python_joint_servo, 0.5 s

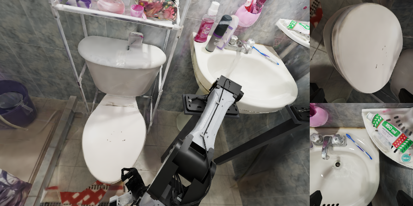R joints 15 77 99 -84 8 14, 276 -181 314, 47 -1 -88, -2 -100 0, 95. L joints 146 181 99 -23 43 24, -210 511 -304, 53 46 -71, 57 42 70, 94. Camera -314 519 449, 56 -14 -81, -1 -99 17
right.servo_j([0.266, 1.349, 1.728, -1.471, 0.135, 0.243])
right.gripper.move(0.095)
left.servo_j([2.547, 3.156, 1.732, -0.393, 0.750, 0.411])
left.gripper.move(0.094)

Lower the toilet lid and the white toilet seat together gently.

left.servo_j([2.548, 3.156, 1.731, -0.391, 0.731, 0.419])
left.gripper.move(0.095)
